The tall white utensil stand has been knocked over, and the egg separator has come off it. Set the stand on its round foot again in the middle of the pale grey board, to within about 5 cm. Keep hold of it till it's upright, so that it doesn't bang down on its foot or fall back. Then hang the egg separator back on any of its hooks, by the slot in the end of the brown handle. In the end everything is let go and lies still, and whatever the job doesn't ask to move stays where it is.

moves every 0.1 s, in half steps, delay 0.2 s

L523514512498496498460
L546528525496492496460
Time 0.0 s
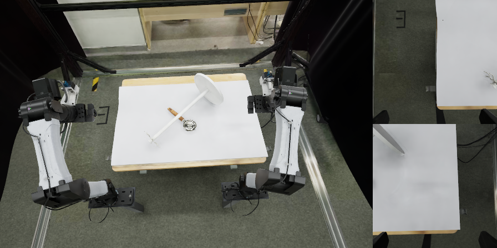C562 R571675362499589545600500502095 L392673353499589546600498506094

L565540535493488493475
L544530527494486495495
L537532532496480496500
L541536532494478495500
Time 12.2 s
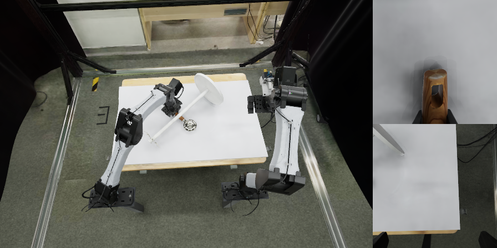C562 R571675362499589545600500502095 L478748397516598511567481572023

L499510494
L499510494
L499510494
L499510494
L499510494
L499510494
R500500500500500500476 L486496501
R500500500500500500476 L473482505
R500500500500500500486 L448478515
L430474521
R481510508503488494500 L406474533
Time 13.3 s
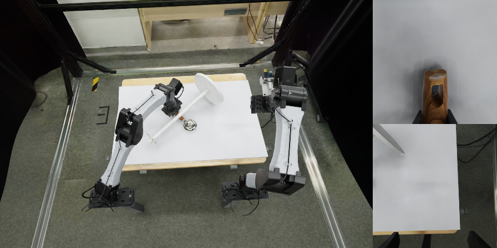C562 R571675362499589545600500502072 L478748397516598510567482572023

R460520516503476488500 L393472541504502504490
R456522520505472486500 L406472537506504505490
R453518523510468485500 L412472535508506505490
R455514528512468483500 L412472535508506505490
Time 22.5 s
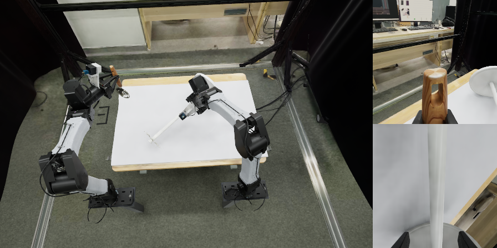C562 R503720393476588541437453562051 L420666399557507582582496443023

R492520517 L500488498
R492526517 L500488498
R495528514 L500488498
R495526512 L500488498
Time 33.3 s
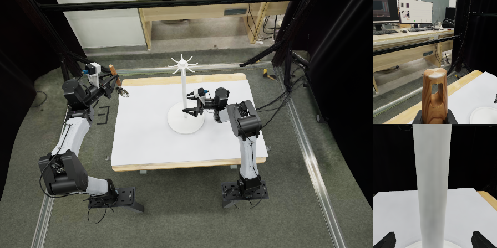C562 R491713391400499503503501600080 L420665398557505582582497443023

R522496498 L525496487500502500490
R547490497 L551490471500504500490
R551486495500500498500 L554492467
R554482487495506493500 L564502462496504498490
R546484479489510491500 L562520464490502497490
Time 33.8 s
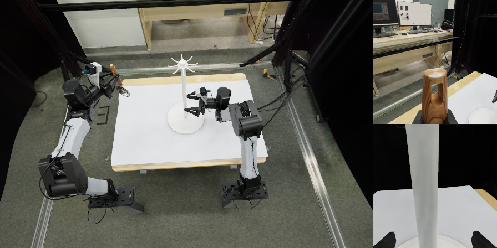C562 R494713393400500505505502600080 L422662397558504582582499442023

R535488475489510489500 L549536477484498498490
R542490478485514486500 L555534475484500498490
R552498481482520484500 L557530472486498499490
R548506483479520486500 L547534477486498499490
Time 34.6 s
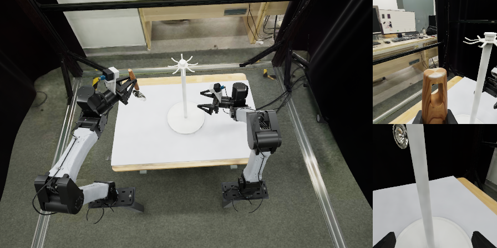C562 R512704391403511523524508597080 L445654383566500575575502434023

R562500468474524483500 L556530480486498501490
R553506469473520485500 L548528485486498501490
R556498465474520483500 L556522484488500501490
R558494462474520483500 L558516486490500501490
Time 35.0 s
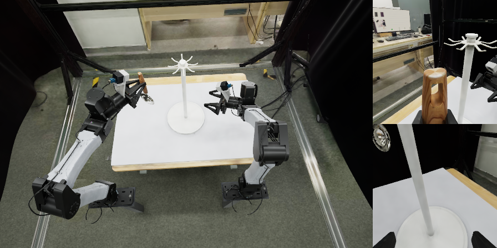C562 R522699389408520534537513592080 L455654378569502573573501431023

R554490465478518484500 L551512489490500499490
R560476466480520484500 L559506494492504499490
R560474462478520484500 L562506502492504499490
R558476462477518486500 L564510506492506501490
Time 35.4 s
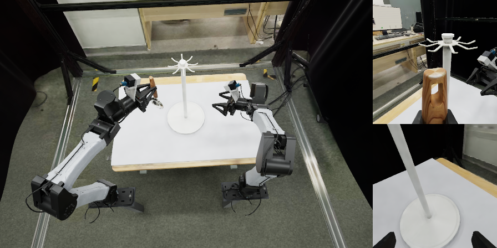C562 R532696385415531543549518585080 L465654374572503569569501428023

R561474456477520486500 L555520514490506501490
R559474454477518486500 L540524522490506501490
R555474451477518488500 L532522525492504501490
R536482459481512490500 L526520521492504501490
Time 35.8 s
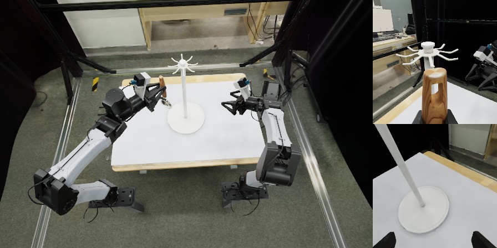C562 R543690382424540551561520577080 L475652373576503565565501424023

R526488462483508492500 L519518512494502501490
R522492466482506494500 L513514507494502499490
R523488468486506495500 L512516505494502499490
R521486472488506495500 L512516505494502499490
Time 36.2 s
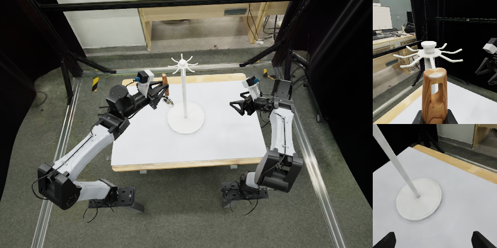C562 R551685378431548554569521569080 L476653375576504565565500424023

R515488473490504495500 L512516505494502499490
R508488477492502497500 L512516505494502499490
R508490479494500497500 L512516505494502499490
R506490481494500497500 L512514505
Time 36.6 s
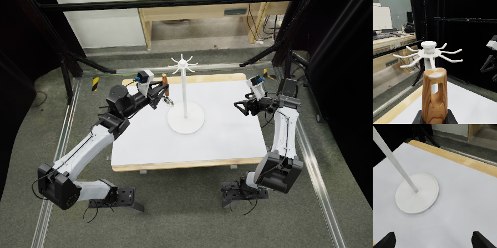C562 R555683376435553555573522565080 L476653375576504565565500424023

R506488482496500498500 L508508503
R506490482496500500500 L504502500
R501494486
R497496488
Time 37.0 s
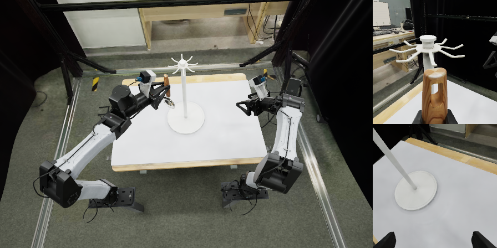C562 R557682374438555555575522563080 L478655376577506564564498423023

R493496489
R495494491
R495494493
R495494493
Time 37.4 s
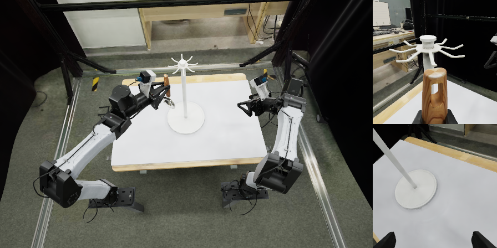C562 R558682373438556555575523562080 L478655376577506564564498423023

R495496493
R493496493
R495496493
R495496493
R493496493
R495496493
R495496493
R493496493 L506500505
R493496493 L511502507
R493496493 L513500509
R494496495 L513500511
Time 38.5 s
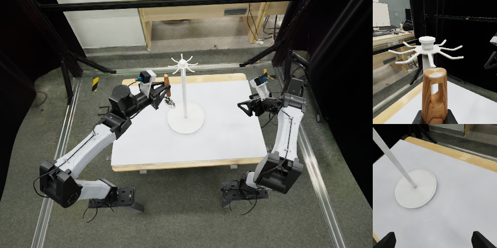C562 R558682373438556555575523562080 L478655376577505564564498423023

R493496493 L513498513
R494496495 L507496511
R494496495 L505496511
R494496495 L503496510
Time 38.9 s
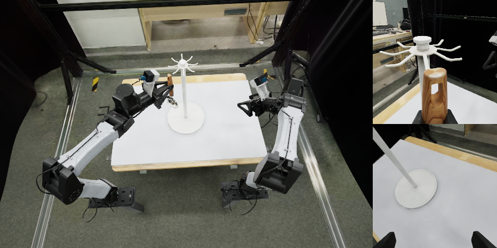C562 R558682373438556555575523562080 L481656377578506562562498422023

R494496495 L501496510
R494496495 L499496508
R494496495 L495498508
R494496495 L495498508
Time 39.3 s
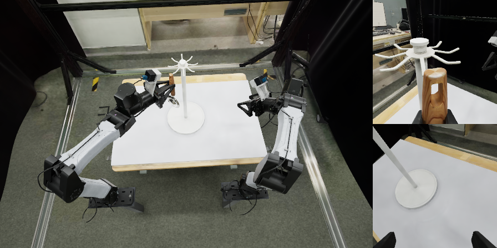C562 R558682373438556555575523562080 L483655377578506562562498422023

R494496497 L495498508
R496494498 L495498508
R496494500 L495498508
R498494500 L495498506
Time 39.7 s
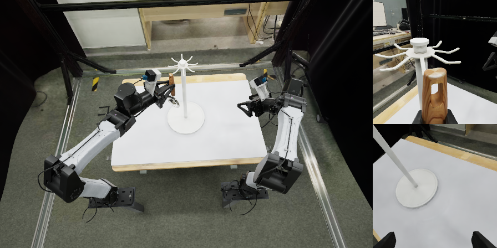C562 R558682373438557554575523562080 L483655377578506562562498422023

R498496500 L498500504
R498496500
R496498500
R496498500
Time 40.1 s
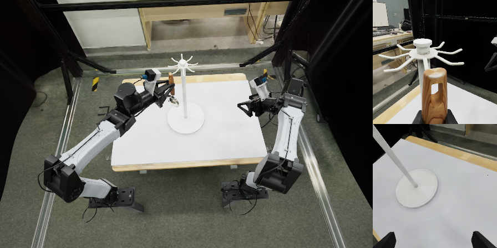C562 R558681373438556554575523562080 L482655378577505563563498423023

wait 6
L500500502
L500500504
L503500506
L505498509
L505496511
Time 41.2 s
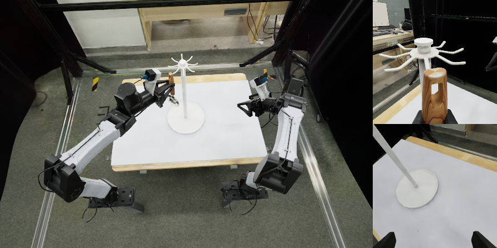C562 R558681372438556554575523562080 L482656379577506563564498423023

L507494511
L509496513
L513498515
L509498511
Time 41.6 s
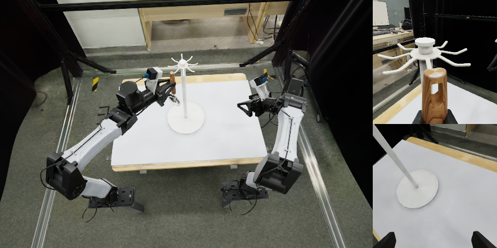C562 R557681372437556554575523563080 L483656380577506563564498423023

L509500509
L507498509
L509500511
L509504513
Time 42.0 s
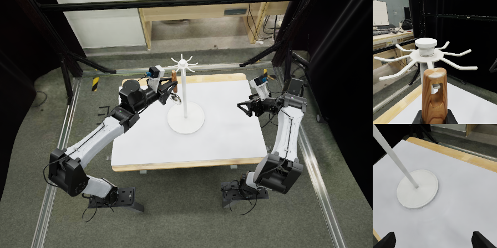C562 R557681372437556554575523563080 L485656382577506563564498423023

L509504511
L505500507
L504500504
hold
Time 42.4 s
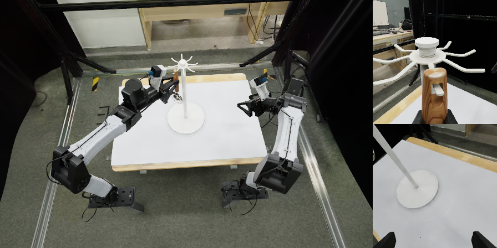C562 R557681373437556554575523563080 L486657384577506563564498423023

hold
hold
hold
L500500500500500500540
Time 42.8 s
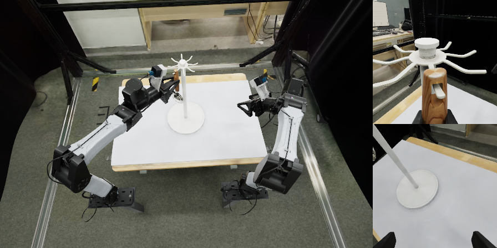C562 R557681373437556554575523563080 L487657384577505563564498423023

L500500500500500500540
L500500500500500502539
L500504500498500502510
L500506500
L498512500
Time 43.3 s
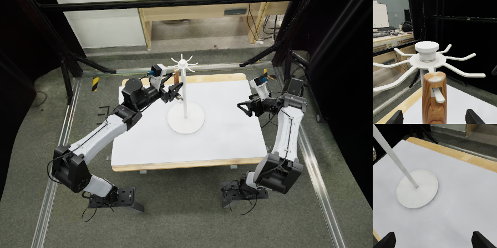C562 R557681372437556554575523563080 L487656384577504563564498423068

L498512500
L500512500
L496512498
L493512493
L480512482
L465512470
L448516455
L439516446
L446516454
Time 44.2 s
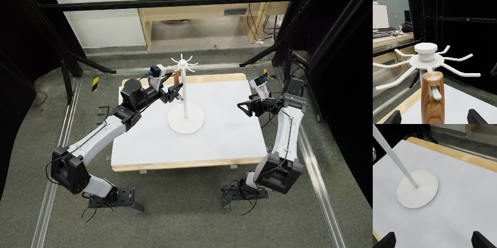C562 R557681372437556554575523563080 L485656383577504564564498423070

L456524459496504504500
L465534464493504505500
L467542468491504507500
L471534471491504505500
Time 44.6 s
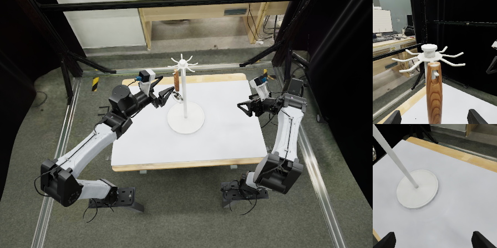C562 R557681372437556554575523563080 L477654377576501565565499424070

L477530473493504505500
L479532474491504505500
L480536476491504505500
L480536478491502505500
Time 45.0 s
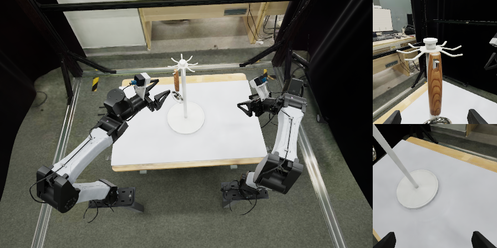C562 R557681372437556554575523563080 L474654374577501564564499423070

L480536478491502505500
L482534480491502505500
L486532484491504505500
L489532487491504505500
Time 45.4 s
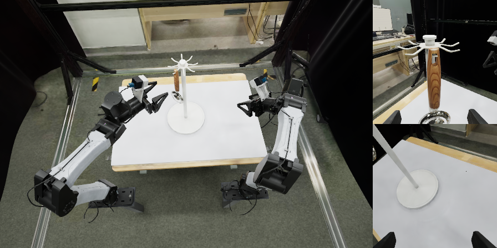C562 R557681372437556554575523563080 L472655372577501564564499423070

L491534489491504505500
L493534489491502505500
L493532489491502505500
L493532489491502505500
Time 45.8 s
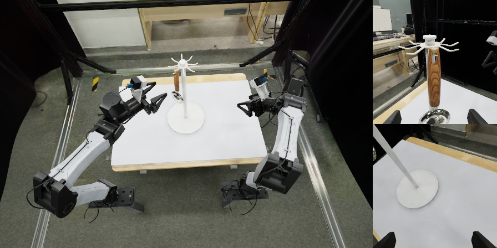C562 R557681372437556554575523563080 L471655371577501564564499423070

L493530489491502505500
L493530489491502505500
L493530489491502505500
L493530489493502505500
L493530489493502505500
L493526491494502503500
L495520493494502503500
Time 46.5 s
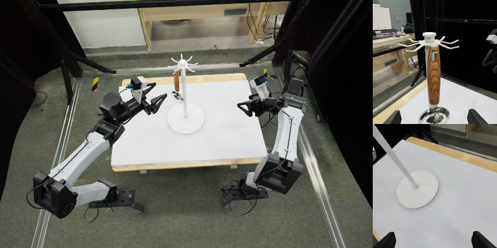C562 R557681372437556554575523563080 L471656371577502564564499423070

L495520493496502504500
L495518493496502504500
L495518493
L495518493
L495518493
L495518493
L495518493
L497516494
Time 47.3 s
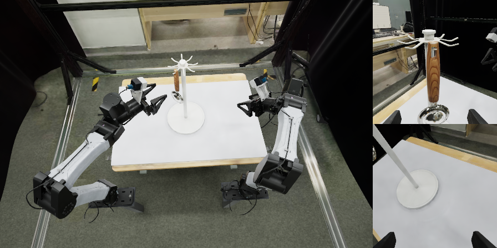C562 R557681372437556554575523563080 L471657371577503563563498423070

L498510496
L500506498
hold
hold
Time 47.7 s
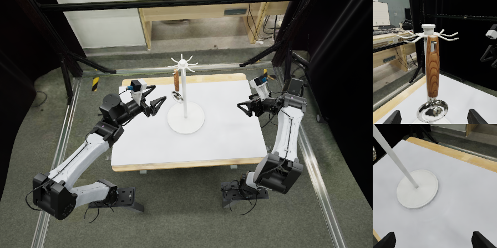C562 R557681372437556554575523563080 L470659370578505563563497422070

hold
hold
hold
hold
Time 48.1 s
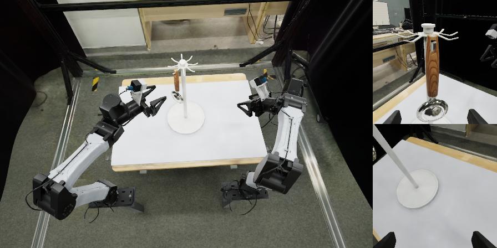C562 R557681372437556554575523563080 L470659370578505563563497422070

hold
hold
hold
hold
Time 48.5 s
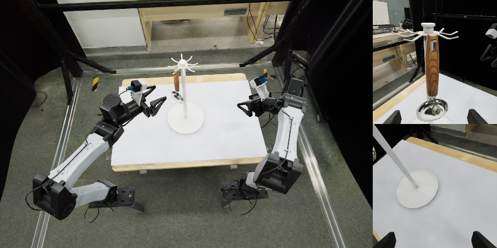C562 R557681372437556554575523563080 L470659370578505563563497422070

hold
hold
hold
hold
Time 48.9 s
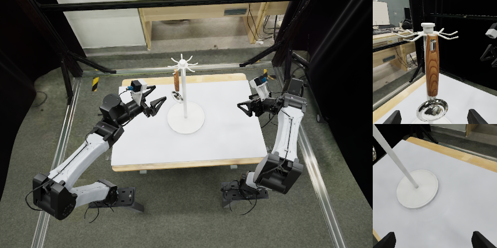C562 R557681372437556554575523563080 L470659370578505563563498422070

done
